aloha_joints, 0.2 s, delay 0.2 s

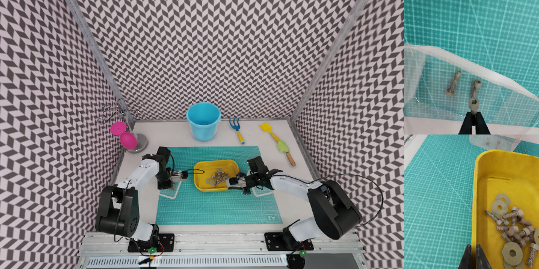R joints 25 88 39 -14 -46 -65, 225 -65 62, -2 79 -62, 98 14 15, 7. L joints -9 87 55 -57 6 71, 247 248 53, -1 -10 -99, -99 -16 3, 5. Camera -87 66 882, 63 1 -78, -1 -100 -2
[-0.157, 1.518, 0.965, -0.990, 0.098, 1.247, 0.05, 0.437, 1.528, 0.686, -0.239, -0.800, -1.140, 0.08]

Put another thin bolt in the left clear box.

[-0.145, 1.544, 0.924, -0.892, 0.123, 1.253, 0.00, 0.437, 1.528, 0.686, -0.239, -0.800, -1.140, 0.03]
